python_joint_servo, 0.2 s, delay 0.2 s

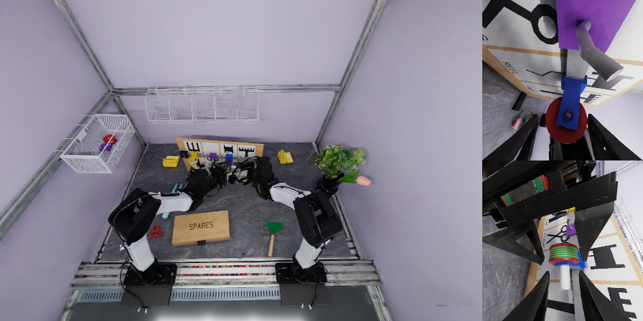R joints 24 98 54 25 -27 -74, 416 -38 175, 59 75 -29, 50 -6 86, 40. L joints -35 105 51 46 3 -94, 419 -3 167, 78 -61 -16, 19 -3 98, 67. Camera -120 -66 886, 63 0 -77, -1 -100 -1
right.servo_j([0.422, 1.713, 0.939, 0.438, -0.470, -1.289])
right.gripper.move(0.040)
left.servo_j([-0.608, 1.834, 0.883, 0.795, 0.050, -1.640])
left.gripper.move(0.067)

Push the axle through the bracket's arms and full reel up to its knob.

right.servo_j([0.383, 1.604, 0.863, 0.398, -0.503, -1.304])
left.servo_j([-0.593, 1.716, 0.765, 0.802, 0.050, -1.638])
left.gripper.move(0.068)
